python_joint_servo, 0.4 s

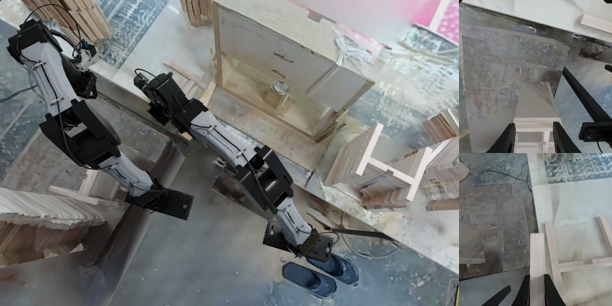R joints 61 130 106 -22 -6 -6, 275 313 120, 24 66 -71, 94 -35 -1, 15. L joints 49 110 102 -84 0 49, 230 498 164, -2 -2 -100, 2 -100 2, 42. Camera 2 1 968, 21 6 -98, 28 -96 1
right.servo_j([1.071, 2.265, 1.857, -0.385, -0.100, -0.097])
right.gripper.move(0.015)
left.servo_j([0.862, 1.915, 1.787, -1.470, -0.002, 0.847])
left.gripper.move(0.042)

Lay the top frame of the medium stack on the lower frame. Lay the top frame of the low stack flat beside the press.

right.servo_j([1.056, 2.371, 1.965, -0.376, -0.172, -0.166])
right.gripper.move(0.000)
left.servo_j([0.897, 1.926, 1.832, -1.490, -0.008, 0.891])
